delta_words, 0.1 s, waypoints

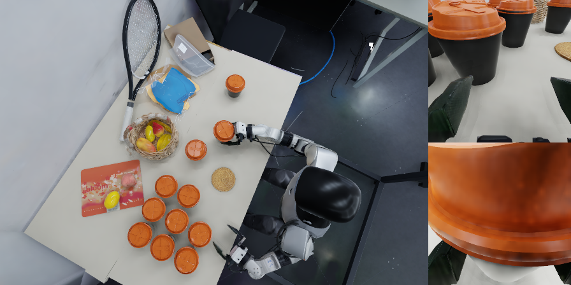R 39 896 280, -98 19 -3, -3 1 100, 68. L 34 908 -134, -73 17 66, 67 -1 74, 81. Camera 955, 0 96 27, 100 0 0

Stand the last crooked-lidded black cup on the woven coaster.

R right 2 down 4 near 41 ccw 4 tipright 1 close 11 L right 7 up 1 away 12 cw 3 open 1
